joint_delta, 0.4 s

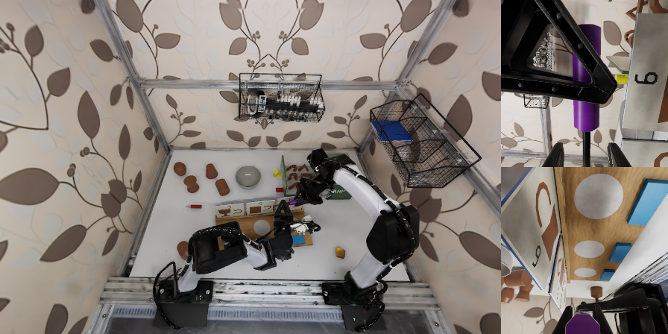R joints 19 99 88 -74 -28 99, 288 -119 177, -8 48 -87, -98 -19 -1, 16. L joints -74 116 51 71 -68 92, 272 -62 176, 100 -9 3, 2 -5 -100, 35. Camera -124 55 898, 63 1 -77, 1 -100 -1

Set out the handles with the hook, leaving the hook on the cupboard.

R500500500500500500484 L412449434522399471501
